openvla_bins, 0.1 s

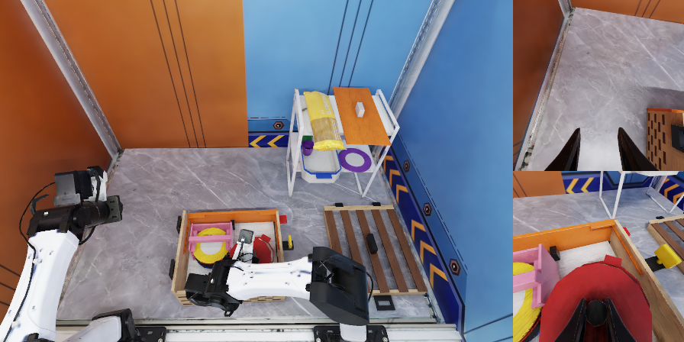R -19 238 790, 24 -25 94, 96 17 -20, 21. L -406 105 777, -11 3 99, 98 -15 11, 40. Camera 891, -1 -65 -76

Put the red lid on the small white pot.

130 130 129 127 129 126 38 128 128 128 128 128 128 104
